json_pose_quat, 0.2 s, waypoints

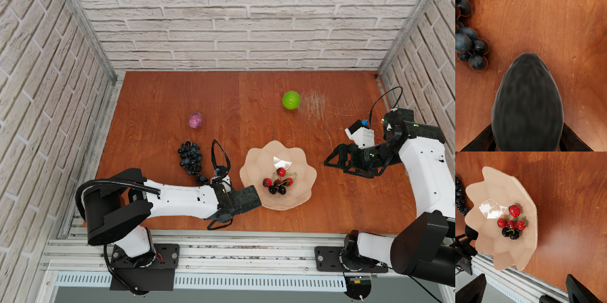R 228 -258 165, 19 52 -83, 0 -85 -53, 79. L 174 75 27, 49 6 -87, 9 -100 -1, 51. Camera -131 34 862, 50 3 -86, 2 -100 -2
{"right": {"position": [0.228, -0.258, 0.165], "rotation": [0.275, -0.957, 0.028, -0.091], "gripper": 0.079}, "left": {"position": [0.174, 0.075, 0.027], "rotation": [0.018, -0.966, -0.041, -0.253], "gripper": 0.051}}

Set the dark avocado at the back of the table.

{"right": {"position": [0.228, -0.258, 0.164], "gripper": 0.080}, "left": {"position": [0.175, 0.075, 0.028], "gripper": 0.045}}
